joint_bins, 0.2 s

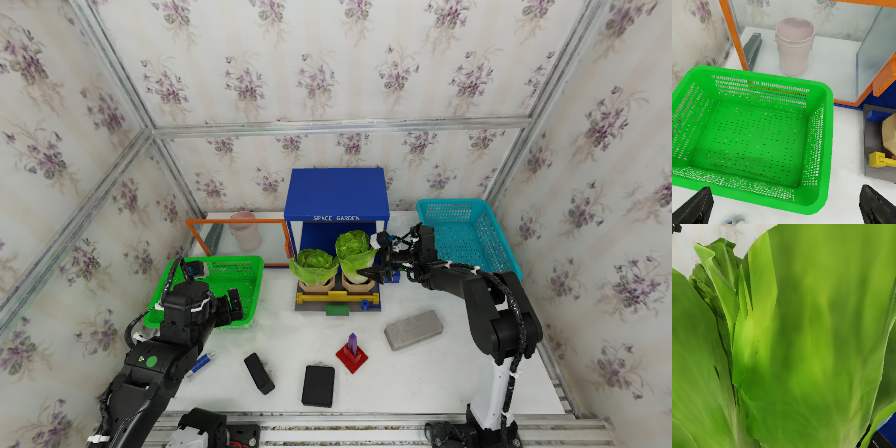R joints 12 116 66 19 -65 -26, 418 -62 144, 17 96 -21, 98 -18 -4, 75. L joints -12 47 50 -44 -19 -15, 256 302 243, 78 17 -60, 21 -98 -1, 96. Camera -60 -4 860, 66 2 -75, 0 -100 -3

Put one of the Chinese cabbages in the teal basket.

128 120 138 110 128 127 120 128 128 128 128 128 128 255
